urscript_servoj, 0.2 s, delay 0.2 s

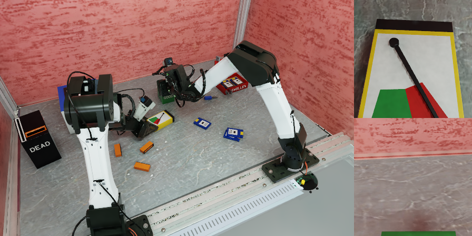R joints 34 126 75 27 34 14, 525 -61 96, 94 -3 -33, -3 -100 -2, 68. L joints -17 117 57 9 45 42, 380 66 20, 21 -81 -55, -97 -25 0, 60. Camera -322 261 701, 68 -30 -67, -41 -91 -1
servoj([0.5972, 2.1906, 1.3074, 0.4769, 0.5847, 0.2515]) # right
rq_move(72) # right
servoj([-0.2890, 2.0443, 0.9907, 0.1512, 0.7911, 0.7416]) # left
rq_move(93) # left

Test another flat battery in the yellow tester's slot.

servoj([0.6087, 2.0531, 1.2546, 0.3832, 0.5882, 0.2447]) # right
rq_move(118) # left
